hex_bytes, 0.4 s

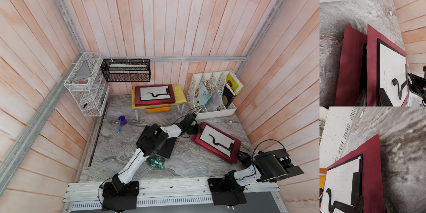R 544 867 304, -9 45 89, 52 78 -35, 27. L 313 845 454, 84 52 14, 53 -78 -33, 18. Camera 896, 1 78 63, 100 -2 0

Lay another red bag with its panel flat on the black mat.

82381381B8127E47E8B557F480F80F800800800D6A
